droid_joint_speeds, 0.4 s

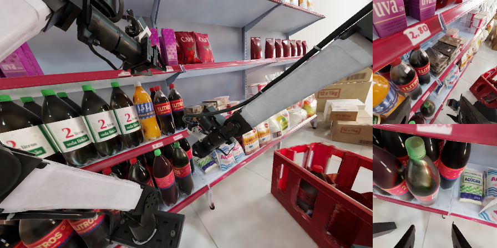R joints 62 113 75 -3 7 3, 263 169 316, 44 62 -65, 83 -56 3, 44. L joints -13 56 101 -68 -2 -1, 223 259 676, 91 -16 -38, -17 -98 0, 60. Camera -148 68 590, 91 29 -30, 25 -95 -18

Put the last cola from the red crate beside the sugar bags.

[-0.40, -0.60, -0.94, 0.33, 0.01, 0.01, 0.51, 0.00, 0.00, 0.00, 0.00, 0.00, 0.00, 0.35]
